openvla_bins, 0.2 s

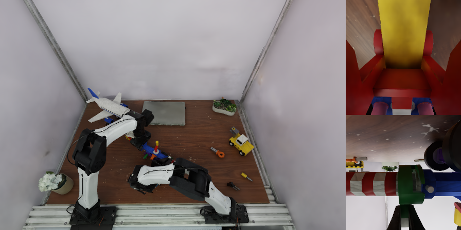R -19 228 838, 47 -39 79, -86 -38 33, 11. L -172 174 934, -2 63 77, 52 -65 55, 52. Camera 896, 1 -63 -78

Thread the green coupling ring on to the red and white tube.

126 128 129 128 128 128 0 128 128 128 128 128 128 102
